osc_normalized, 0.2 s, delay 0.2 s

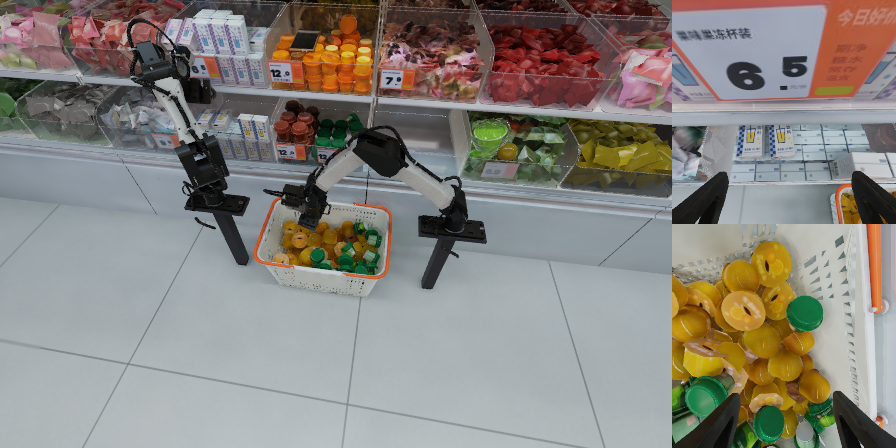R 59 77 284, 34 13 -93, 92 -25 30, 73. L 192 442 686, 83 -2 -55, -2 -100 1, 94. Camera -677 -130 1198, 62 10 -78, 15 -99 -1

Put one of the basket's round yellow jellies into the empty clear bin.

[-0.035, 0.044, -0.132, 0.038, 0.058, -0.009, -0.59, 0.000, 0.000, 0.000, 0.000, 0.000, 0.000, -1.00]
